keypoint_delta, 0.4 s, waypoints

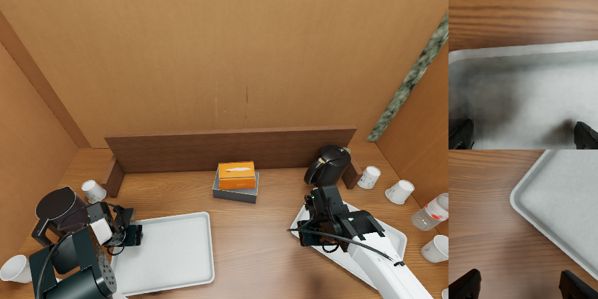R 253 667 268, 0 95 32, 100 -1 3, 54. L -362 801 318, 0 94 34, 100 -2 5, 69. Camera 820, -1 73 69, 100 2 0

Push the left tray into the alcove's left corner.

R500500500504500500495500500 L443495511501500504492497505
